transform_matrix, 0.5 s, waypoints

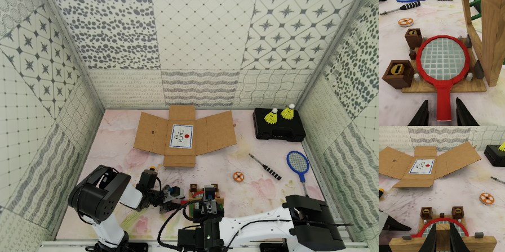R 165 -10 142, 93 0 -37, 0 -100 0, 16. L 187 83 19, 1 -90 -44, -100 -1 0, 34. Camera -109 49 882, 64 1 -77, 0 -100 0
right matrix: 0.368 0.004 0.930 0.165 0.003 -1.000 0.003 -0.010 0.930 0.002 -0.368 0.142; gripper: 0.016
left matrix: 0.005 -1.000 0.007 0.187 -0.440 -0.008 -0.898 0.083 0.898 0.002 -0.440 0.019; gripper: 0.034

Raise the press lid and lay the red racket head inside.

right matrix: 0.368 0.003 0.930 0.165 0.003 -1.000 0.003 -0.010 0.930 0.002 -0.368 0.142; gripper: 0.014
left matrix: 0.003 -1.000 0.009 0.187 -0.440 -0.009 -0.898 0.119 0.898 -0.001 -0.440 0.042
